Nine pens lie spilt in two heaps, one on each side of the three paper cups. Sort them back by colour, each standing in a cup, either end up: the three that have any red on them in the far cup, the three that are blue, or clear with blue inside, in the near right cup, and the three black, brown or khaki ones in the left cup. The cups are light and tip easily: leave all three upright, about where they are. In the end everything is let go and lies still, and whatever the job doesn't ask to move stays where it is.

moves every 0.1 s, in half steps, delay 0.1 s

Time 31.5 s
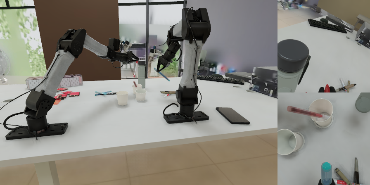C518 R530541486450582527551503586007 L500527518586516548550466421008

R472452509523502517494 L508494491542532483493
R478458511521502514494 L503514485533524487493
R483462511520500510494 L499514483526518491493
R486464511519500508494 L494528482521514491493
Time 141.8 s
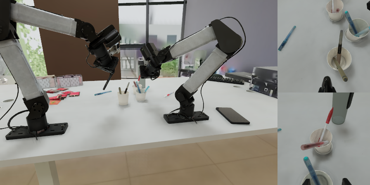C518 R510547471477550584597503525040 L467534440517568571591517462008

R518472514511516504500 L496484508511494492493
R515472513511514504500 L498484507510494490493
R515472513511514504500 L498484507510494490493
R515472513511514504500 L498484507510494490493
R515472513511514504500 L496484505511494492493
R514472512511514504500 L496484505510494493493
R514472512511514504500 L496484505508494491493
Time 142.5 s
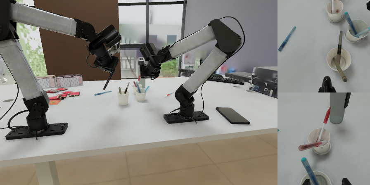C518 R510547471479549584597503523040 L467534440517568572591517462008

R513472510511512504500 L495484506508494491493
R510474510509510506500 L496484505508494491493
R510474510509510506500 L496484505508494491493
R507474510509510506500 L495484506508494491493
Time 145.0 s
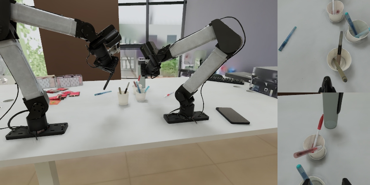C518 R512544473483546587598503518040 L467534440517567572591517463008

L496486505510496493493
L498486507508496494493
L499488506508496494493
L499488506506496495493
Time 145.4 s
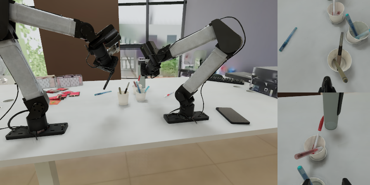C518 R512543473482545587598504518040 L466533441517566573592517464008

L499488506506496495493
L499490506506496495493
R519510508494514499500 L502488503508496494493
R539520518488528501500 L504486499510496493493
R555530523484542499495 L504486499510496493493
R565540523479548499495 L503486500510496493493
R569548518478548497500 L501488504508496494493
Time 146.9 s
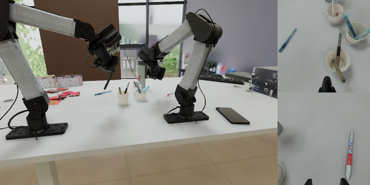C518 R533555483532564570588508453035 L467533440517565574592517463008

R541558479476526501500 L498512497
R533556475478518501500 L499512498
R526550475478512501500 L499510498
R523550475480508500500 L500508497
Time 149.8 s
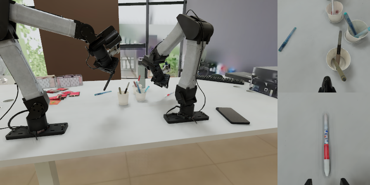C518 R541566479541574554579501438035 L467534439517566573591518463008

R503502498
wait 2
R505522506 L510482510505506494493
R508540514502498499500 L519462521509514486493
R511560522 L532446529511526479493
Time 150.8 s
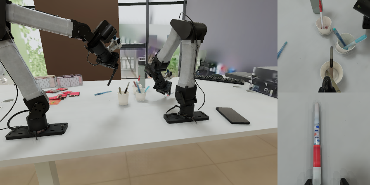C518 R546579481544575550578497437035 L472527446538560571585509447008

R491512524509496506500 L554436512515558473493
R492506516508496504500 L553452510513560475493
R493506510507498502500 L553464507512560476493
R495502506503500500500 L549468505513560475493
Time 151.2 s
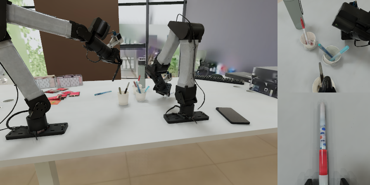C518 R545581483542574552578500438035 L477523451559553561571503429008

R497498502 L548470501513560475493
R497496502 L543474497512562473493
R497496502 L541472494514562472493
R497494502 L538474491514562472493
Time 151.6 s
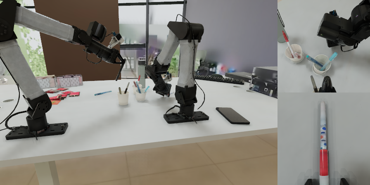C518 R545581483542574552578500438035 L481524453576546545552498415008

R497494502 L536478488514562472493
R500494503 L532482486514560472493
R500494503 L526488485513560470493
R498494504 L525484486515560471493
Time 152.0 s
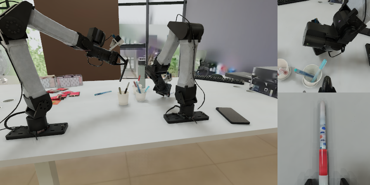C518 R545581483542575552578499438035 L484525455590536526529495405008

R498494504 L522476489519560468493
R498494504 L516492485515554471493
R498494504 L512500483513548475493
R498494504 L509498483511538479493
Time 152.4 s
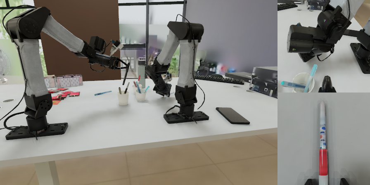C518 R545581483542575552578499438035 L487530455596526505507494400008

R498494504 L506504485511526484493
R498494504 L503508488510518487493
R498494504 L501512492508512491493
R498494504 L499512496507510492493
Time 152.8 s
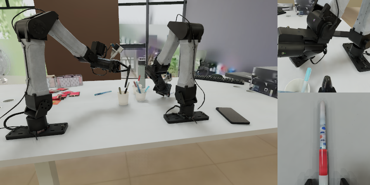C518 R545581483542575552578499438035 L488534454598522497498496400008

R498494504 L499510498505508494493
R498494504 L498508497505506494493
R498494504 L498508497504506495493
R498494504 L498510497504504495493
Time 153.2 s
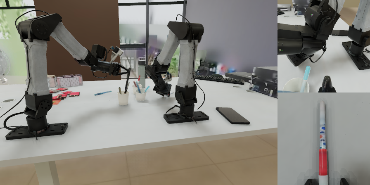C518 R545581483542575552578499438035 L488536453598521496496497400008

R498494504 L499504498502504496493
R498494504 L500502500499502498493
R499494506 L503500500498500501493
R499494506
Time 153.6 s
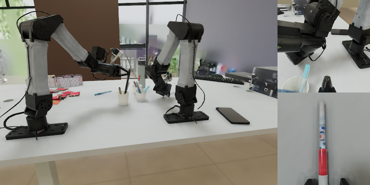C518 R545581483542575552578499437035 L488538453598520496496497400008

R498496504
R500496503
R500496503
R500496503
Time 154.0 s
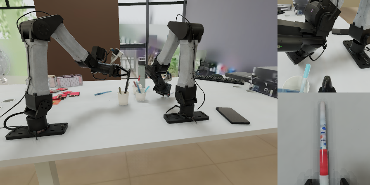C518 R545581483542575552578500437035 L487538454598521496497497400008

R500496503 L501496502
R500496503 L501494502
R500496503 L501494502
R500496503 L501492502
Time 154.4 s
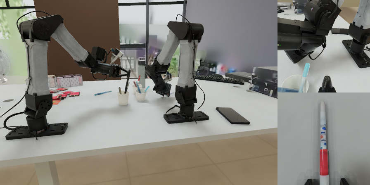C518 R545581483542574552578500438035 L487539453598521496497496400008

L501492502
L503492500
L503492500
L501492502
R501504502 L500498503504502495493
R501510502 L498504504505504494493
R501512502 L497524502505504494493
R501512502 L496542501504504495493
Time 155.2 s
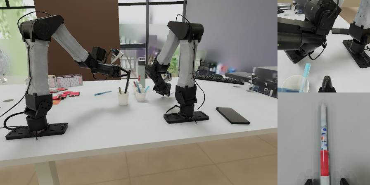C518 R545581484542574553578500437035 L488540454598521496497497400008

R503514500 L493550498504504495493
R503518498 L493548498505504496493
R505518496497500500466 L495536496508504494493
R506520495497500500466 L496526498508504494493
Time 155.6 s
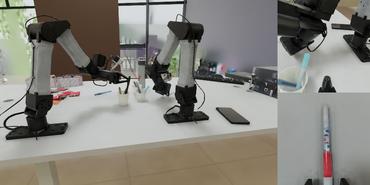C518 R545580484541573554578502437015 L487549454598521496496495400008

R505520494496500498486 L496518498508504494493
R507522492494500499495 L496514498506504495493
R505492496497500500495 L495506496506504495514
R501462502500500503495 L495502496506504495507
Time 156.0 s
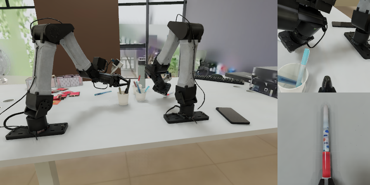C518 R544580485541573554578502437006 L487552454598521496496497400010

R497436502496502508495 L494500495504504495513
R492418503495502514495 L495502494502504496505
R484422495485502524495 L495504494500504497505
R481436482473502528495 L495504494
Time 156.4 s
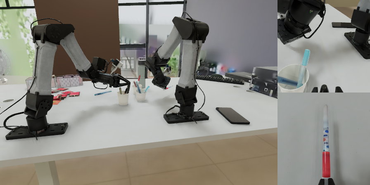C518 R543568488538573557578508437006 L487552454598520496496499400022

R486470475471500522495 L495504494
R467480473468498524495 L480490493
R451486469462496526495 L464476492
R456490475468498524495 L467476493
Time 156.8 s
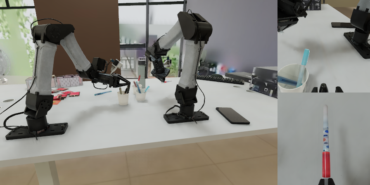C518 R538556488529582550576512436006 L485552454598520495496497400023

R448484482469500526495 L462468493501496502500
R442490476465500527495 L461470495502492506500
R441488479467500525495 L460476497499490508500
R434480482469500529495 L460476510501486512500
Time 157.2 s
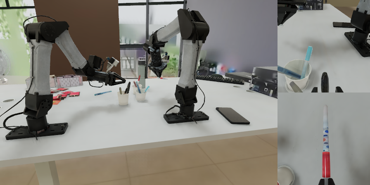C518 R530548489519588543574517434006 L480548455598521499499498400023

R431482479467500530495 L459480519499480516500
R434486480468500527495 L463482521499480516500
R430486480467500530495 L455484530499476518500
R426486479466500531495 L446490538497474520500
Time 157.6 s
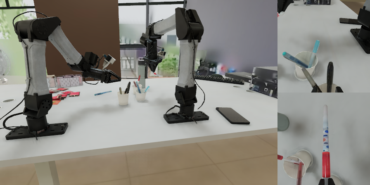C518 R521541490507593536571521433006 L474547458596528507508496400023

R435492481469500529495 L451494535499478518500
R437494480469500529495 L443498538497476520500
R441498479468500527495 L437502540499476521500
R447500483471500525495 L441498538499478518500
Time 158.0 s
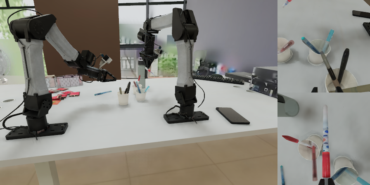C518 R512536490495596528567524430006 L465549464591538517521494402023

R451504485474500522495 L439504542497478520507
R457508483475500519495 L439514542495478519507
R458508484476498518495 L435520544495478519500
R460508487478498517495 L431526548494476522500
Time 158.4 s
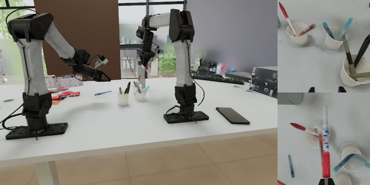C518 R507533490486596522564526428006 L455551470585546527533495406029

R465510487479498516495 L428530550493476523500
R469512489481498515495 L434524545493478520500
R472512489484498512495 L432524549494476522505
R476514491483498511495 L431526548493476523505
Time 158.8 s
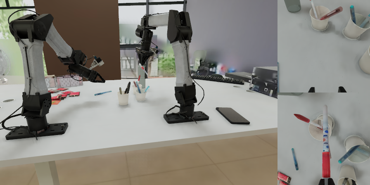C518 R504531489482596519563526427006 L446555477577554534544495410030

R477514493484498509495 L437522546494478522500
R480516493486498508495 L432524546493472523500
R483518491488498507495 L434524545491470524500
R484518492488498507495 L446520538492472519500
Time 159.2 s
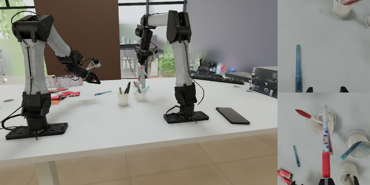C518 R502531489479596517562527426006 L435560485564564542556498417034

R485518494489498506495 L451520535492474519500
R487518492489496506495 L457518530492476516500
R487518492488496504495 L460516530494476515500
R487518492488496504495 L463512528495478514500
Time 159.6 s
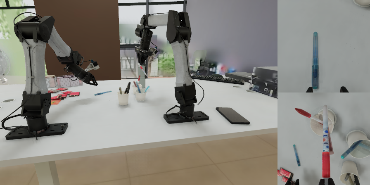C518 R502531489479596517562527426006 L429563489554570546564501424034

R488518494488498504495 L471506522497482510500
R489520496490498503495 L482504513498490507500
R493522498491498502495 L492504506498494504500
R494524499491498502495 L498504501497498502500
